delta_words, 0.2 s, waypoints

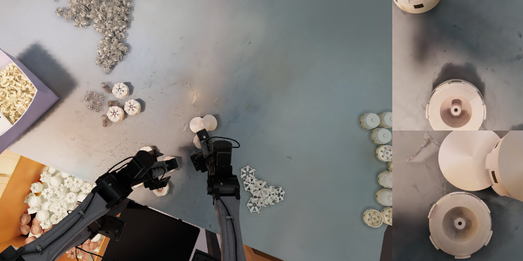R 36 835 19, -23 85 47, 91 3 41, 86. L -116 822 -48, 51 85 15, 31 -1 -95, 82. Camera 897, 0 99 10, 100 0 0

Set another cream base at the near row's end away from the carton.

R left 9 down 36 away 34 tipaway 1 cw 1 close 1 L open 1
